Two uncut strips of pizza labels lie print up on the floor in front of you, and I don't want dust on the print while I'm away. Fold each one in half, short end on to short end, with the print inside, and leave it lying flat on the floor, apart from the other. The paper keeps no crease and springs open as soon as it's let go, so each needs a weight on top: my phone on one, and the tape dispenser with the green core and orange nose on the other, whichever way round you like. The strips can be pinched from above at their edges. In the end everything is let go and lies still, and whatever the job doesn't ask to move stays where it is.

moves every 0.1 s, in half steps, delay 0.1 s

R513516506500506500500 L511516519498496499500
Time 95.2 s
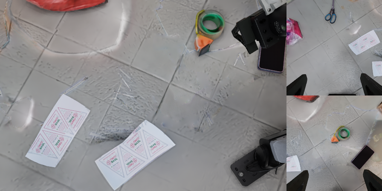C574 R559663340473587542585500553092 L408663245473587540584501554093

R526532512498512499500 L523530538498492496500
R537542516498518499500 L529544554496486495492
R542536515502520501500 L528546556496480495492
R544534514503522502500 L526550557496476495492
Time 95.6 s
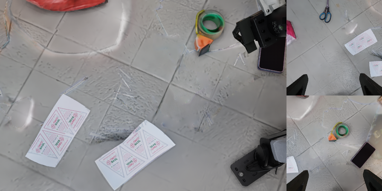C574 R562670343476589540587501549092 L414668252475589539585501552087

R544534514503524502500 L524548556496474495500
R544536514502524501500 L524548556498472496494
R545536515502524501500 L524548556498472496500
R547536516503524499500 L524548556498472496494
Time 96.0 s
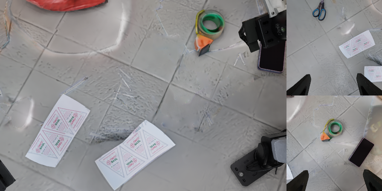C574 R569678345481589541592502539092 L420676263475591534582501557079

R544536516503524499500 L523548557498474496500
R544536516503524499500 L524550558498474496494
R545536515503526499500 L527550558498474496495
R547538516503526499500 L527548558498476496494
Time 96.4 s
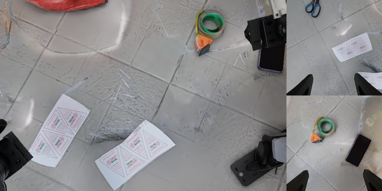C574 R576687349486590542596502528092 L426685273475592529577501564071

R547538516503526499500 L526546559499476497500
R547540516500526500500 L526540564502476497494
R546542517500524500500 L527534569504476498495
R545546519498524499500 L526528574506476499493
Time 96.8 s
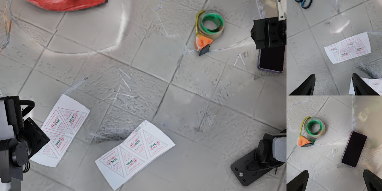C574 R582694351491589544599501516092 L432696281476595522572502569063

R546550517496524500500 L525528576506478499500
R546550517496526500500 L526530574506478499494
R548550518498526499500 L528532575507478497500
R548550518498526499500 L530532576507478497494
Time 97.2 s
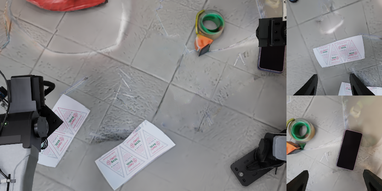C574 R589702355497590543600501505092 L437703291477596517567503574055

R547550516496526500500 L530532576504478498500
R547552516496526500500 L531534574504478498494
R546552517497526498500 L531536570502480497500
R544554514497526498500 L531538567501480498494
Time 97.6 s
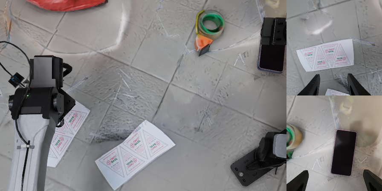C574 R595711358502591542600501494092 L443711303478596515561502579048

R540554511497526498500 L530538564501480498495
R530538505498520499500 L520526546503484499500
R522534502498514499500 L513528535504486498500
R517532504500510500500 L509528527506488499500
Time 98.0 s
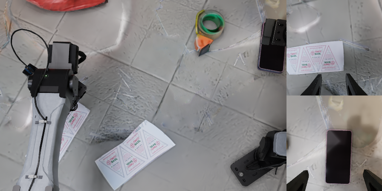C574 R600719360506591540599500484092 L448718311478597511556503583042

R515534502500508500500 L509532527504490500500
R513532499500506500500 L510530525503492499500
R512524500 L509528520503494499500
R509518501 L505520518507496500500
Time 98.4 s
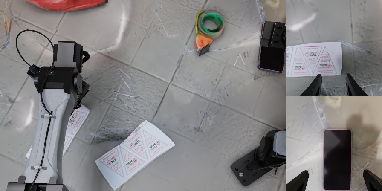C574 R601724360507591540598500483092 L449724312478597509553504585042

R509516501 L502516515507496500500
R509516501 L502522504
R507516500 L503520502
R507516500 L502524501
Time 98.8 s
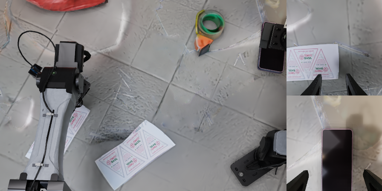C574 R601726360507591540598500482092 L449726315478597512553501585042

R507512500 L503524499
R509508501 L503516499
R509506501 L502510501
R508504503 L503508502
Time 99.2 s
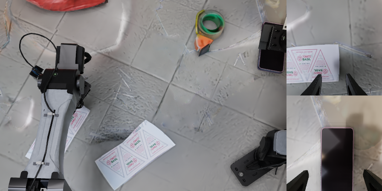C574 R601728360507591540598500482092 L449728314478597512553502585042

R506504502 L503508502
R506502502 L503508502
R506502502 L502508501
R507502500 L502506501
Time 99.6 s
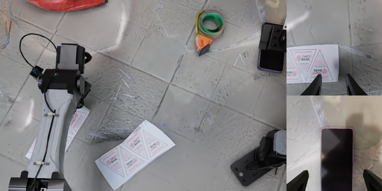C574 R601728360507591540598500482092 L449728315478597512552501585042

R504502500 L500506500
L500506500
L500504500
hold
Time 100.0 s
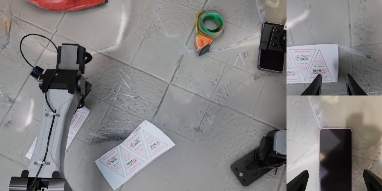C574 R602728360508591540598500481092 L450729315478597512551501586042

hold
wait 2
R499512502 L502518501
R501526503 L505536503
R498540499 L506552499
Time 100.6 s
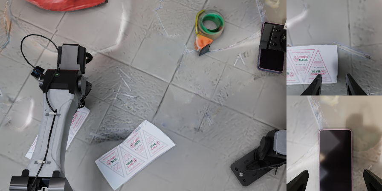C574 R602729361508591541598500481092 L450730315479597513551500586042

R499546494 L503560495
R499544494 L499554494
R499542494 L499546494
R498536496 L498538496
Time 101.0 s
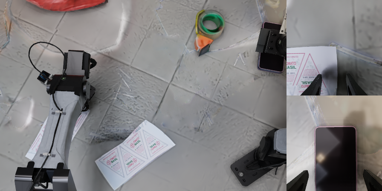C574 R602736361508591541598500481092 L451739315478597512552501586042

R498530496 L498540496
R499518497 L499540494
R499508497 L502540494
R499508494 L502540494496500495492
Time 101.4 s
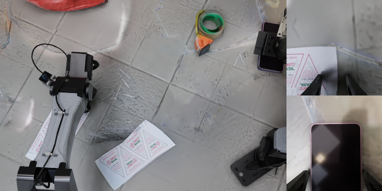C574 R602740361508591541598500480092 L451740315476596514552501585042

R499508494 L502542494494500494492
R499508494 L503542495494500494488
R499508494 L505542496495500492492
R499508494497500501494 L505542496495500492489
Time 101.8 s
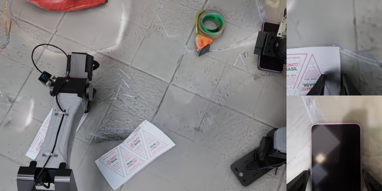C574 R602740361508591541598500480092 L450740315474595514552502585030

R499508494497500501494 L508544495495500490492
R499506494496500500491 L509544494495500490488
R498506492496500500493 L508546491492500490491
R498506492496500500490 L508546488492500490490
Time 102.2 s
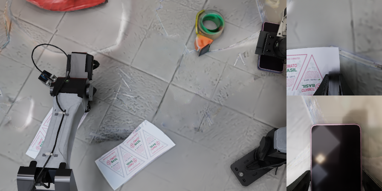C574 R602740361508590542598500480083 L450740316473595516552501585017

R498506492496500500493 L507546485489500491494
R498506492494500501460 L507546485489500491489
R498506492494500501460 L505546484489500491492
R498506492496500500460 L505546484489500491493
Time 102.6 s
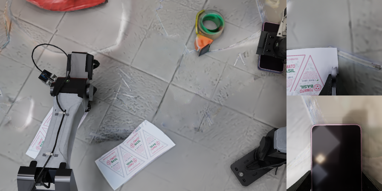C574 R602740361508590542598500480077 L450740317474595516552500585008

R498506492 L505546484489500491493
R498506492 L505546484489500491493
R498482492 L505524484489500491493
R498458492 L505500484489500491493
R496420495497490501490 L505466484491500492493
R496388507504482500490 L505432489494500494493
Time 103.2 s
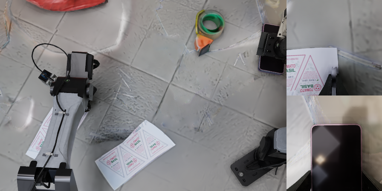C574 R602739358507593537598500480077 L450740316474596514552501585008

R480386520515476498490 L503408502507498493493
R465388540525474497490 L500388514520498494493
R461404539527476498490 L500390514521498492492
R445424531523476501490 L499370513527498491493
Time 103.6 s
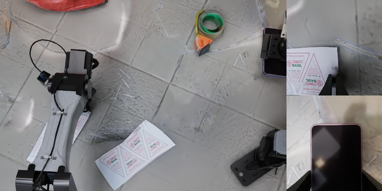C574 R600732354505595531599499486077 L451734313476597509552505585008

R436432523522478500490 L497360512531496489493
R438438520519480500490 L494372510528496489492
R437444510518482502490 L491370506528496489493
R437452502515484502490 L491370504528496489492
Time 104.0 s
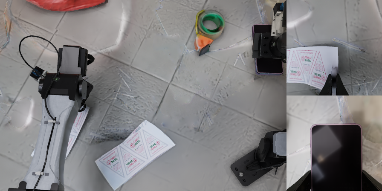C574 R592728354502594535600499497077 L451722313479596517552496586009

R441456500515486502490 L492378505527496491492
R444460498512488503490 L492376505528496489492
R449460498512490503490 L493384503527496491493
R451460499513490501490 L493392500524496492492
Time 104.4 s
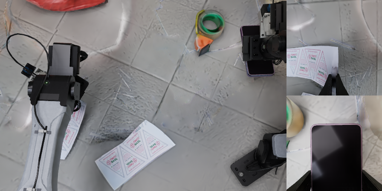C574 R583727352499594535600500505077 L451711313481595524551488586009

R457460501513492501490 L493400500521496492493
R464462501513492501490 L493408500521498492493
R468464501513494501490 L492414502520498494492
R472462503513494501490 L493420500519498493493
